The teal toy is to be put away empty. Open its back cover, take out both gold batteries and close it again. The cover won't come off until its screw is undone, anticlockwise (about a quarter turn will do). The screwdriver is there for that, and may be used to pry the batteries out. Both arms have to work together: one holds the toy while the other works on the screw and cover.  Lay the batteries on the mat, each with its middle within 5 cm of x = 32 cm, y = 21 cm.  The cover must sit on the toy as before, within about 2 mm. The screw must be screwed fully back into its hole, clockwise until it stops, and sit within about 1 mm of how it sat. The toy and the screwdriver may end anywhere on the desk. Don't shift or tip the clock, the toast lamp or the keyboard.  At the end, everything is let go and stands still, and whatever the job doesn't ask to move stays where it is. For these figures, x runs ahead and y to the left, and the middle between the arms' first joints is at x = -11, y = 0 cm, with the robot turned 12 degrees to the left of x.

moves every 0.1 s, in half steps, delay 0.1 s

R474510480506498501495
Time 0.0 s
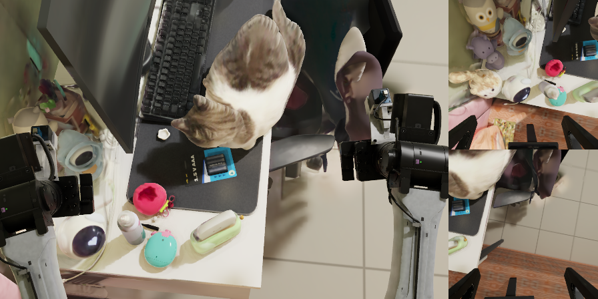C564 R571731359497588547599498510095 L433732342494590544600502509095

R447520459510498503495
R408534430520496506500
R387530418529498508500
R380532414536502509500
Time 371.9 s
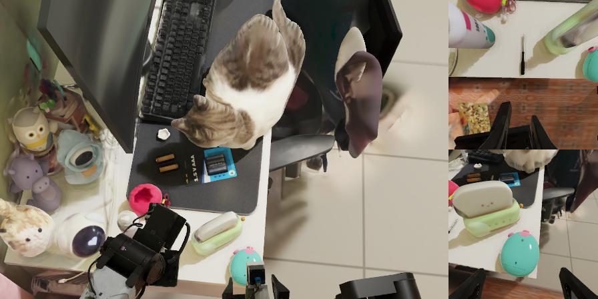C564 R519787316493552585600502507084 L473774319502598520600500491027

hold
hold
hold
hold
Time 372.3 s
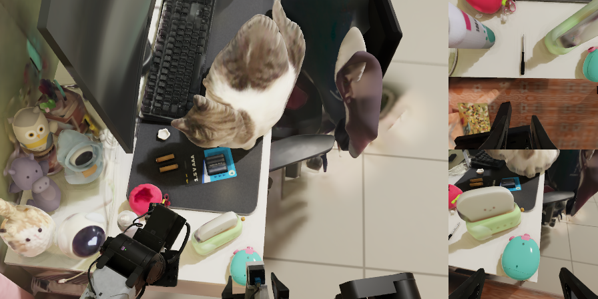C564 R519786317492550586600502508084 L473774319502598520600500491027

hold
hold
hold
hold
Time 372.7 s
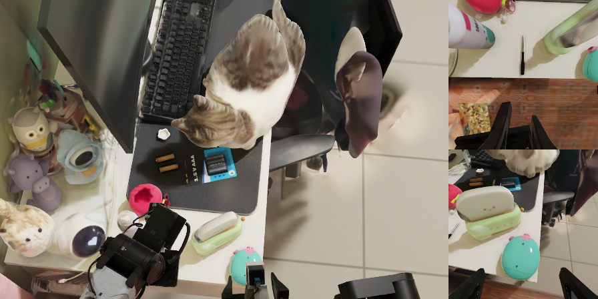C564 R519786317492550587600501508084 L473774319502598520600500490027

hold
hold
hold
hold
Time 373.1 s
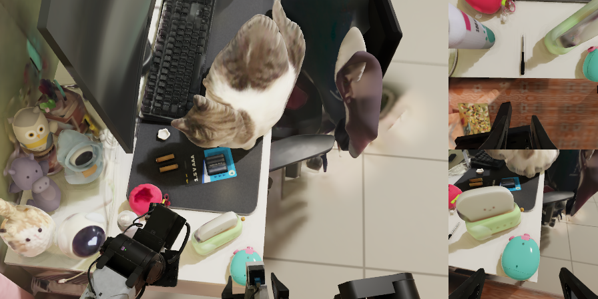C564 R519786317493550587600502508084 L473774319502598520600500490027

hold
hold
hold
hold
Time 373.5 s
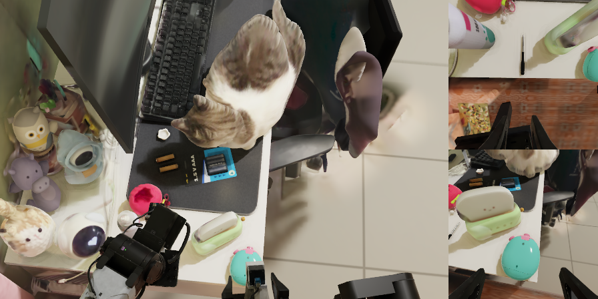C564 R519786317492550587600502508084 L473774319502598520600500490027

hold
hold
hold
hold
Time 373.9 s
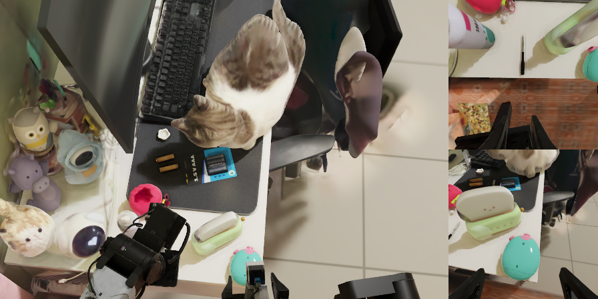C564 R519787317492550586600502508084 L473774319502598520600500490027

done
